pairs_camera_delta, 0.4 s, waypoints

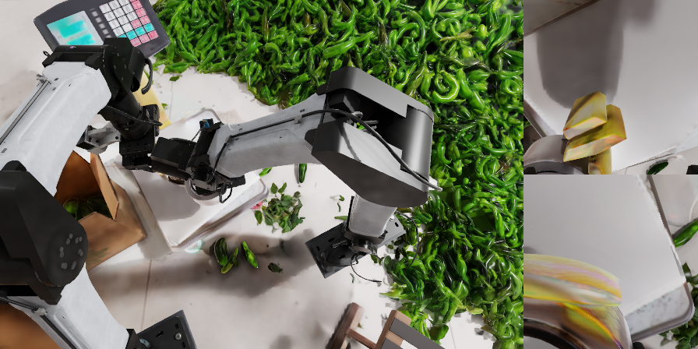R -92 2 664, -4 3 100, 97 -22 5, 25. L -236 -52 616, 0 40 92, -16 -91 39, 87. Camera 830, -1 -38 -93

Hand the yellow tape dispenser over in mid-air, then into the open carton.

R: position x=-6 y=-6 z=-10 rotation rx=+2.0 ry=-1.1 rz=+1.9 grip=-7 | L: position x=+1 y=+0 z=+0 rotation rx=+0.1 ry=-0.1 rz=-0.1 grip=+1
